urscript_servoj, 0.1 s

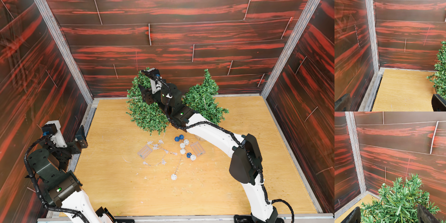R joints 51 124 117 9 13 0, 482 141 368, 84 54 3, 54 -84 0, 69. L joints 47 40 41 -2 38 1, 265 421 341, 99 12 -3, 12 -99 -1, 90. Camera -122 47 879, 65 1 -76, -1 -100 -3
servoj([0.8862, 2.1633, 2.0340, 0.1595, 0.2351, -0.0082]) # right
rq_move(60) # right
servoj([0.8163, 0.7028, 0.7075, -0.0421, 0.6716, 0.0182]) # left
rq_move(2) # left

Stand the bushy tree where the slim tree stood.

servoj([0.8835, 2.1229, 1.9985, 0.1575, 0.2245, -0.0215]) # right
rq_move(165) # right
rq_move(0) # left
